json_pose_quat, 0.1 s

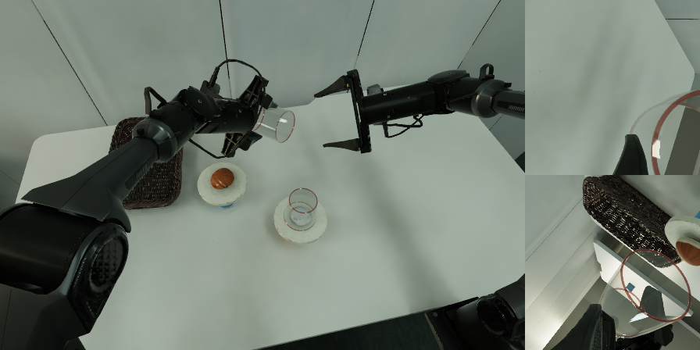R 418 -136 246, 33 83 -46, -79 -2 -62, 99. L 445 -6 250, 45 -63 -63, 35 -52 78, 66. Camera 1 96 711, 55 -13 -83, -22 -98 0
{"right": {"position": [0.418, -0.136, 0.246], "rotation": [0.510, -0.707, 0.477, 0.110], "gripper": 0.099}, "left": {"position": [0.445, -0.006, 0.250], "rotation": [0.407, 0.862, 0.270, 0.136], "gripper": 0.066}}

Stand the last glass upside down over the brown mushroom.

{"right": {"position": [0.396, -0.141, 0.231], "rotation": [0.457, -0.763, 0.453, 0.063]}, "left": {"position": [0.434, 0.016, 0.238], "rotation": [0.335, 0.901, 0.214, 0.174], "gripper": 0.050}}
